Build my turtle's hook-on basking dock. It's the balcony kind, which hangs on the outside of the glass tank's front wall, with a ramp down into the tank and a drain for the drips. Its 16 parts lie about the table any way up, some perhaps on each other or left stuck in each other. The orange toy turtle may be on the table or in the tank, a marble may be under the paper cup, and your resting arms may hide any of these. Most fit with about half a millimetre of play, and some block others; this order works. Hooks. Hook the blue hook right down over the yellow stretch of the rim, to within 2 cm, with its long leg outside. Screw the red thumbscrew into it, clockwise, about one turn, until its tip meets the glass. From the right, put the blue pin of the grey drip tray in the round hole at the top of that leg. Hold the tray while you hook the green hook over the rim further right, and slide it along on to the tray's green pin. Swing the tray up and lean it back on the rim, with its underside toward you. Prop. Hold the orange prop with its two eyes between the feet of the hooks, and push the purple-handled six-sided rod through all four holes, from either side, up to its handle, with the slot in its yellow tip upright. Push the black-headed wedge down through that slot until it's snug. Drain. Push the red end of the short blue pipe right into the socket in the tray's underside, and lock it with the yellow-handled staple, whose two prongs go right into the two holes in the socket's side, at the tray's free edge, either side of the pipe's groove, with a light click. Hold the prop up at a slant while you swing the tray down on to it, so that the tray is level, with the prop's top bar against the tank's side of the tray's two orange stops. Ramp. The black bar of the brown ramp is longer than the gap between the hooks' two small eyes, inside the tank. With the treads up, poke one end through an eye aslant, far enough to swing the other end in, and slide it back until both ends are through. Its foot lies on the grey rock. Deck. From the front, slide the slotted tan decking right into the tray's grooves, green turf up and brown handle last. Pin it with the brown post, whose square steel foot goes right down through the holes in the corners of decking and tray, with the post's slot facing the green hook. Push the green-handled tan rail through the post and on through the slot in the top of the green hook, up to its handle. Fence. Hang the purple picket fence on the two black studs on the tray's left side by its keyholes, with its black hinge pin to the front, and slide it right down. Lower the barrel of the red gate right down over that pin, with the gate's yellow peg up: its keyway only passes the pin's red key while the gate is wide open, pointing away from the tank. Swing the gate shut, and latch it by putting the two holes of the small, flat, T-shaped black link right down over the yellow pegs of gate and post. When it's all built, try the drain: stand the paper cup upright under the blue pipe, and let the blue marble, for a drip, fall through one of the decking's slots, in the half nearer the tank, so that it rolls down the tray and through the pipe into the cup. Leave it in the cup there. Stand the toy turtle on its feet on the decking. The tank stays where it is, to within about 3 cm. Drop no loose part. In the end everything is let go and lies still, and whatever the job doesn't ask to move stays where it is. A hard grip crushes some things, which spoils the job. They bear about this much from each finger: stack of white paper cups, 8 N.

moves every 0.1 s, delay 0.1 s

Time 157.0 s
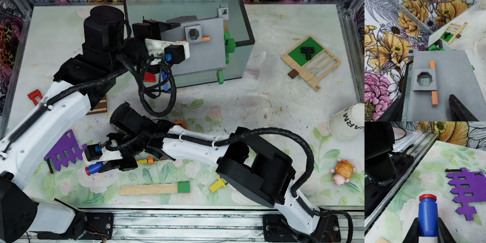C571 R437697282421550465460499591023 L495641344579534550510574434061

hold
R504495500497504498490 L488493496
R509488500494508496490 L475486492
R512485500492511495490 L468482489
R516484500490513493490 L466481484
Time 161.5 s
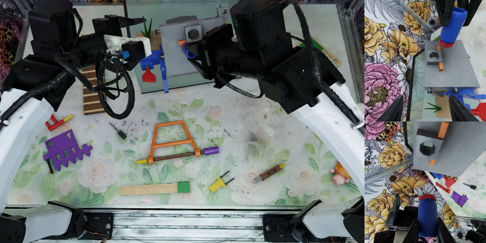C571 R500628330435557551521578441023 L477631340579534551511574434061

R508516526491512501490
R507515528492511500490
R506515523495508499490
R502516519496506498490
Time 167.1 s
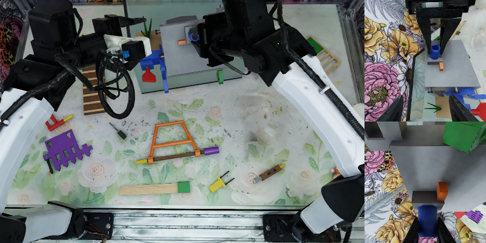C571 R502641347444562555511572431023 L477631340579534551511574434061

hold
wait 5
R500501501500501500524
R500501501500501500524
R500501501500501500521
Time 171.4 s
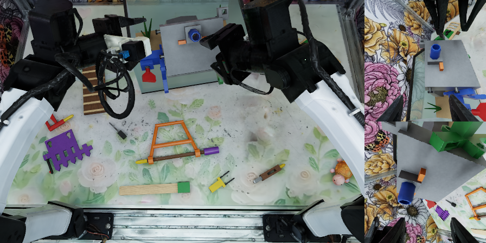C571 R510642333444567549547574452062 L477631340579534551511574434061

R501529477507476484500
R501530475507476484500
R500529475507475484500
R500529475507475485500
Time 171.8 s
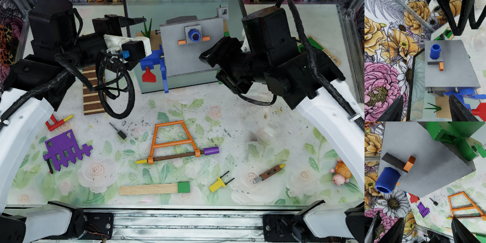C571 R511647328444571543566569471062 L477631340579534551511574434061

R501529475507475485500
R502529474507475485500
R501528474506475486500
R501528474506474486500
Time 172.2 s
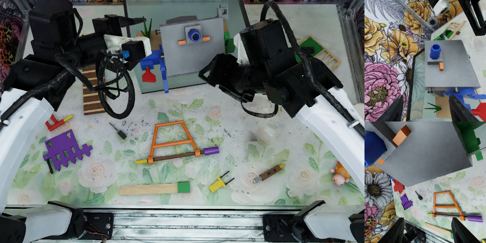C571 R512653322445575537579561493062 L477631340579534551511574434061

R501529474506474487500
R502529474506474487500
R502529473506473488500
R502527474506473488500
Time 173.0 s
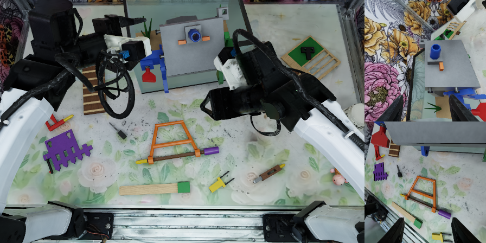C571 R514663311448582524582540542062 L477631340579534551511574434061

R503528472505472490500
R503528472504472491500
R503528471504472491500
R503527471504472492500
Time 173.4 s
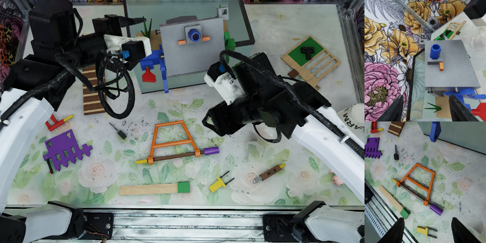C571 R514669305450585517571529564062 L477631340579534551511574434061

R504527471503472492500
R504527471503472492500
R504527470503472492500
R505528469502472493500
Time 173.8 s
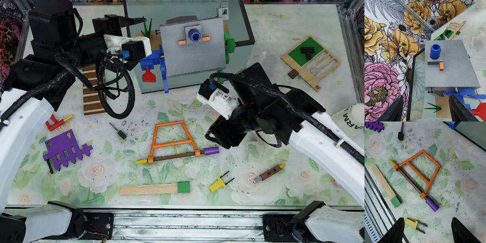C571 R515674300452587511554520582062 L477631340579534551511574434061

R506527469502472494500
R506527470502472494500
R505527469502471494500
R504526469502471495500
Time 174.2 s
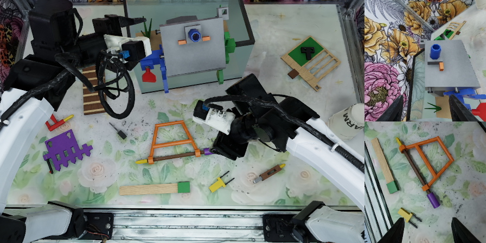C571 R516680294455589504531511594062 L477631340579534551511574434061

R505526469501471496500
R506525470501471496500
R505525470501471496500
R505525469501471497500
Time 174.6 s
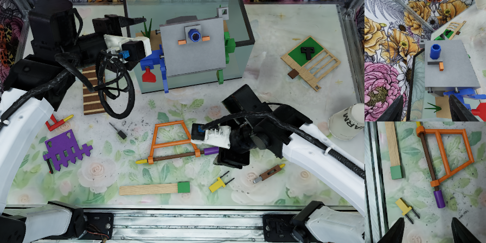C571 R517685288458591498505505600062 L477631340579534551511574434061

R505526469500471497500
R506526469500471498500
R506525470500471498500
R506524470499473498500
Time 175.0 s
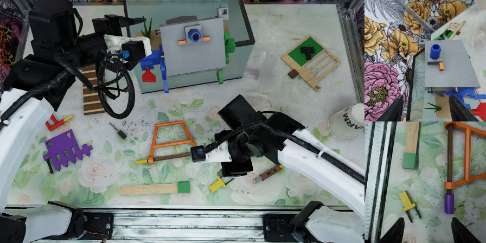C571 R517691282462592491478500598062 L477631340579534551511574434061

R506522472498476498500
R506520475497479499500
R506517478496485498500
R506516479495488498500
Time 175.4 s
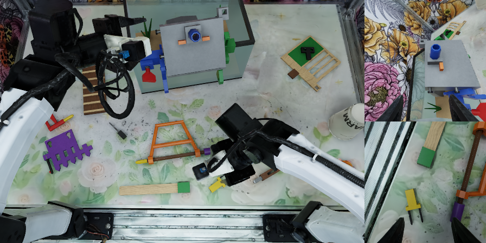C571 R518694278463592488458496591062 L477631340579534551511574434061

R505516479495489497500
R506517478494489497500
R507518478494489497500
R508519477494489496500
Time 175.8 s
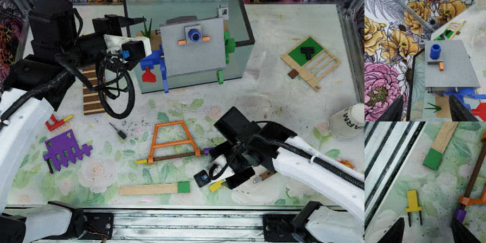C571 R517695277463592487450492586062 L477631340579534551511574434061

R508518479493491496500
R507515481493493496500
R508514483492496496500
R508513483492498496500
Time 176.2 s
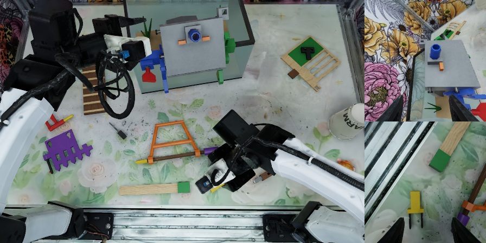C571 R517696276464592486444491582062 L477631340579534551511574434061

R508513483492498495500
R508513483492499495500
R507510486493499496500
R506506489494500497500
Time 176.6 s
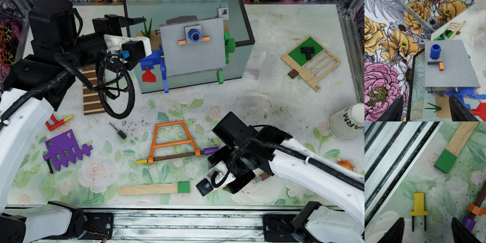C571 R518699273466592481443495582062 L477631340579534551511574434061

R503502494496500498500
R502501497
hold
hold
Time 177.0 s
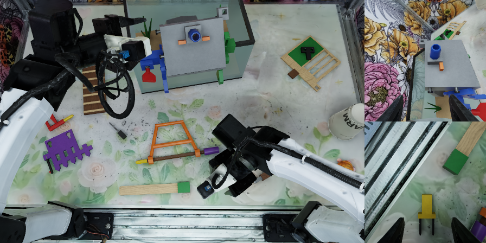C571 R519700271468592478442500582062 L477631340579534551511574434061

hold
hold
hold
R496509499501500500484
R494516497501500500484
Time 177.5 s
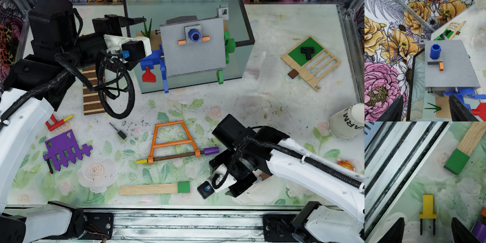C571 R519700271468592478442500582055 L477631340579534551511574434061

R493521496501500500491
R494516499
R493513503
R492511504502502502500
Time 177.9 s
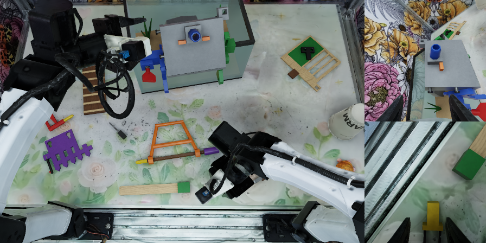C571 R518705269469592476441501581047 L477631340579534551511574434061

R493513502
R494512501
R495508501
R495507502
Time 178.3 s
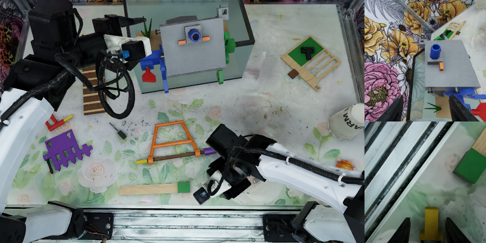C571 R517708268469592476441501581047 L477631340579534551511574434061

R495508501
R495510501
R496509501
R496506502
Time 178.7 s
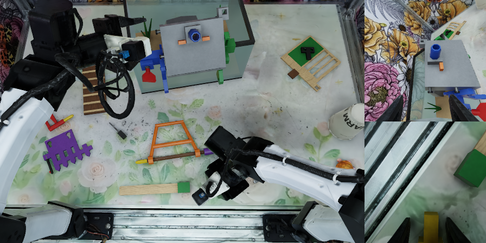C571 R516710268469592476441501581047 L477631340579534551511574434061

R497503502
R498502502
R499502502
R499502502
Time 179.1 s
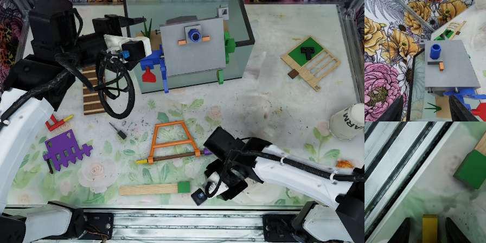C571 R516711268468592477441500581047 L477631340579534551511574434061

R499502501
hold
hold
hold
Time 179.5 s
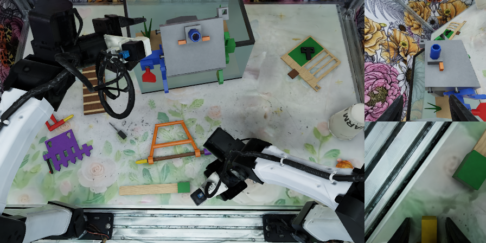C571 R515711268467592477442500581047 L477631340579534551511574434061

hold
hold
hold
R501500501501499499460
R501501501501499499460
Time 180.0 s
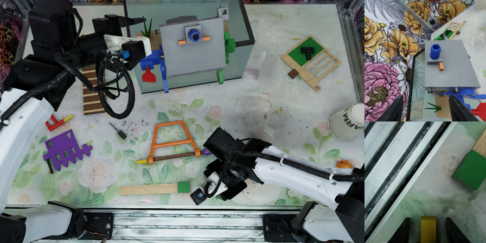C571 R515711268468592477442500582026 L477631340579534551511574434061

R501500501501500499474
R501500501501500500484
R501500501501500500484
R501500501501499500484
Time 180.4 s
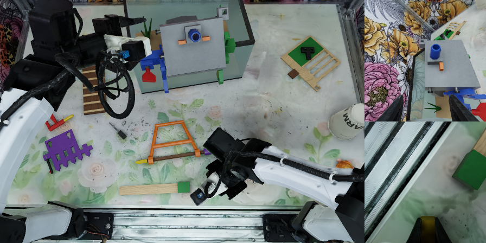C571 R515711268468592478442500582017 L477631340579534551511574434061

R501491501
R501481501
R501466500
R499452500
R498459500
R500475497
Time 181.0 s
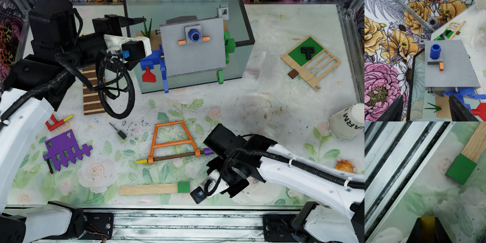C571 R515701270467592481442497582017 L477631340579534551511574434061

R504490494497499499490
R503494495
R499493497
R498493498
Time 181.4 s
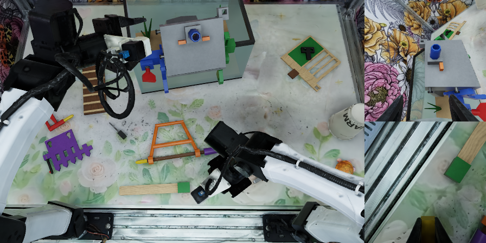C571 R516700269470593478442500582017 L477631340579534551511574434061

R497493499
R496494500
R496495500
R497496499
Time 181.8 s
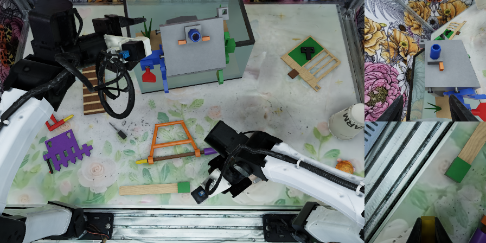C571 R516700269470593478442500581017 L477631340579534551511574434061

R498497499
R499498499
hold
hold
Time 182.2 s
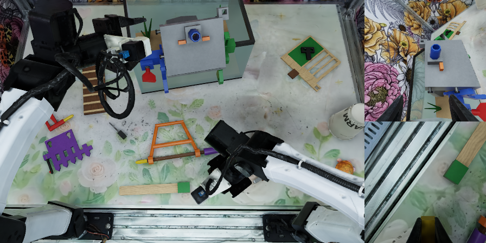C571 R516699268468592478442499581017 L477631340579534551511574434061

hold
hold
R499493513504508502490 L508511500506499503466
R498485526507514503490 L516523501512497506466
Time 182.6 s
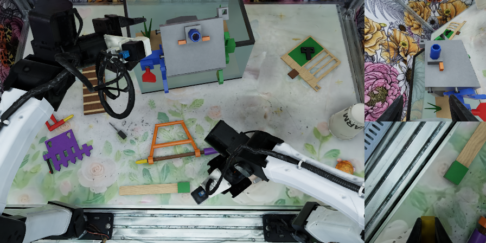C571 R515698268468592478442499581017 L477631340579534551511575434045

R498477537510520505490 L523533501517495508460
R499474545513524505490 L523531503521493509472
R503475545513526504490 L520521507526491507485
R505475544512526504490 L518515510529490506500
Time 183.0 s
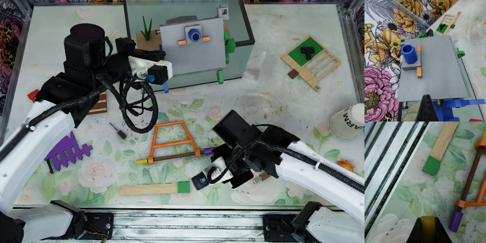C571 R516690278459591493458488590017 L487648337575536555503581442000

R504483534509520503490 L510503511524491503500
R505480535510521504490 L502491512518492501500
R506478537510522504490 L497485512512494499500
R505481532509519504490 L496490509508496499500
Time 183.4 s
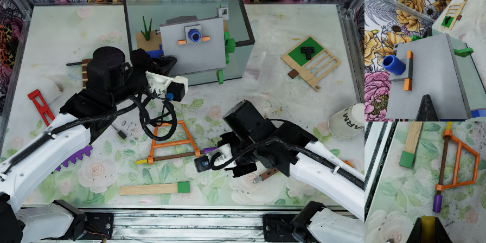C571 R518684286456590508476480595017 L491650338572527564504590457000

R506476535510520505490 L497496505505497500500
R509474536511522506490 L497499503503498500500
R508478531510518505490 L498502502
R509473533511520506490 L499503501
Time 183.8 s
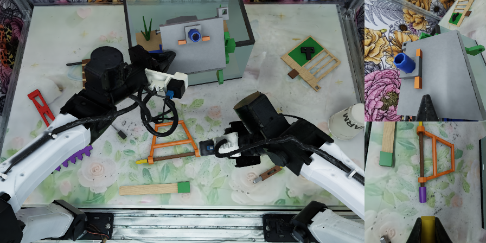C571 R521678294455586522493472596017 L490648340571524566506592461000

R511470534511522507490 L499502500
R509475531510519506490
R512470532511520507490 L500502500
R514468533511522508490
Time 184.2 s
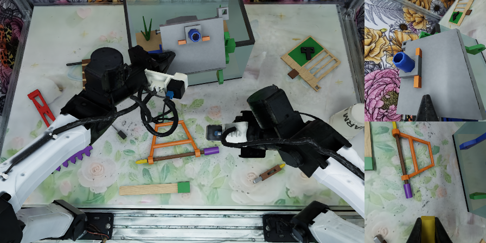C571 R524671299455582534508466594017 L490649340571524567506592461000

R512473529510519507490
R514468530511520508490
R517465530512522509490
R515469528511519508490
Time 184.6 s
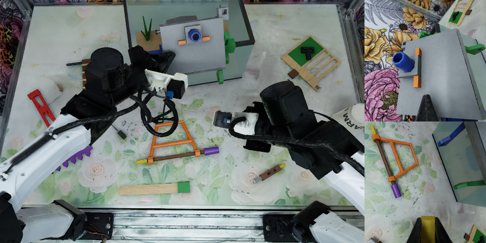C571 R529664305457577546525461589017 L490649340570524567505592461000

R517464527512520509490
R520462527512521510490
R517467525511519509490
R519463525512520510490
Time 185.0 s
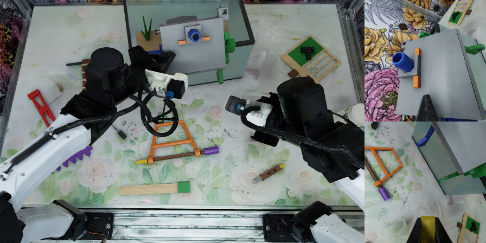C571 R534656309460571558541457580017 L490649340570524567505592461000

R520460525513521511490
R517465523512518510490
R513460528512519511490
R509457533511520512490
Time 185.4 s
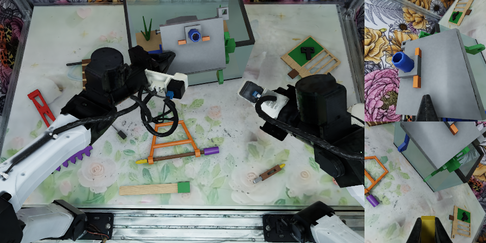C571 R538648312463564568554456571017 L490649340570524567505592461000

R507463531510518510490
R502464535509517510490
R498466538507517511490
R495465541507517511490
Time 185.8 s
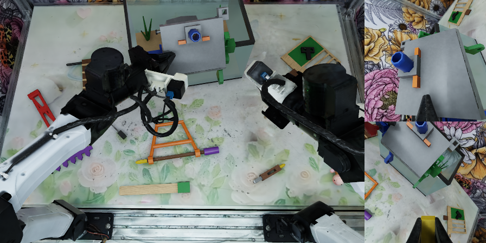C571 R539640319467559574566457562017 L490649340570524567505592461000

R490465544508517512490
R486467544507516512490
R481467546507515512490
R487473537507513511490
